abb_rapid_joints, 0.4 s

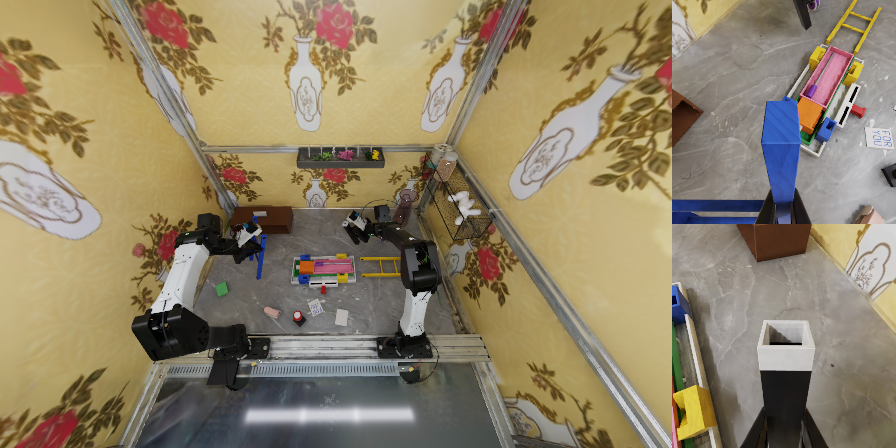R joints 8 113 80 -19 -41 -45, 466 -131 136, 39 71 -58, 90 -42 9, 22. L joints 11 78 74 -67 44 61, 293 245 253, 38 -63 -67, -85 -52 0, 10. Camera -134 -53 893, 65 0 -76, 0 -100 -1
T_ROB_R: MoveAbsJ [7.8,112.7,79.5,-18.6,-41.0,-45.4], vmax, fine, tool0;
T_ROB_R: g_MoveTo 21.5;
T_ROB_L: MoveAbsJ [10.9,77.6,74.3,-66.7,43.8,61.1], vmax, fine, tool0;
T_ROB_L: g_MoveTo 9.5;

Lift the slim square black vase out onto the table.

T_ROB_R: MoveAbsJ [0.6,120.2,72.5,20.9,-58.1,-24.7], vmax, fine, tool0;
T_ROB_R: g_MoveTo 0.0;
T_ROB_L: g_MoveTo 0.0;
